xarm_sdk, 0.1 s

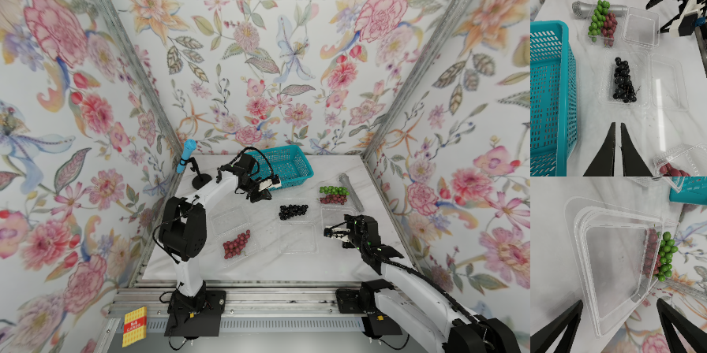R 266 -295 62, 70 -7 -71, 70 -4 71, 92. L 369 40 140, 5 -67 -74, -100 -8 1, 6. Camera -58 59 797, 64 0 -77, 0 -100 0
right.set_servo_cartesian([265.9, -294.7, 62.0, 134.9, 1.1, 85.6])
right.set_gripper_position(825)
left.set_servo_cartesian([369.2, 40.1, 140.3, 179.1, -41.9, -84.5])
left.set_gripper_position(58)

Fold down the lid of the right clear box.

right.set_servo_cartesian([288.2, -296.4, 76.1, 131.3, 0.4, 85.4])
right.set_gripper_position(838)
left.set_gripper_position(63)
